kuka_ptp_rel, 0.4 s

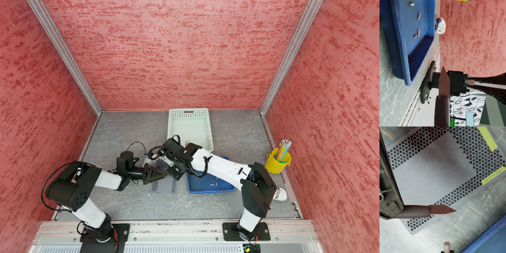R joints 54 97 79 -53 1 0, 229 4 128, 21 25 -94, 80 -59 2, 4. L joints -18 95 22 46 73 -65, 218 65 103, -5 -99 -14, 1 -14 99, 10. Camera -133 -58 888, 64 -1 -77, -1 -100 0

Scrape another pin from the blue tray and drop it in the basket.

R: PTP_REL {A1 0.28, A2 3.06, A3 -0.06, A4 0.89, A5 -0.57, A6 -0.23}
R: GRIP(0.0)
L: GRIP(0.0)
